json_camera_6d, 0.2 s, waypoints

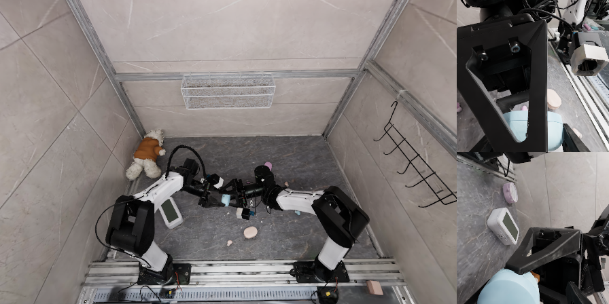R -19 185 758, -97 23 1, -18 -76 -63, 69. L -22 190 762, 91 39 14, -18 68 -71, 59. Camera 875, -1 -63 -77
{"right": {"position": [-0.019, 0.185, 0.758], "rotation": [0.136, 0.613, -0.778, -0.183, -0.756, -0.628], "gripper": 0.069}, "left": {"position": [-0.022, 0.190, 0.762], "rotation": [0.373, -0.623, -0.687, -0.176, 0.679, -0.712], "gripper": 0.059}}

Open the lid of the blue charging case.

{"right": {"position": [-0.016, 0.180, 0.746], "rotation": [0.149, 0.615, -0.775, -0.207, -0.747, -0.632], "gripper": 0.070}, "left": {"position": [-0.029, 0.199, 0.765], "rotation": [0.452, -0.606, -0.654, -0.156, 0.669, -0.727], "gripper": 0.045}}
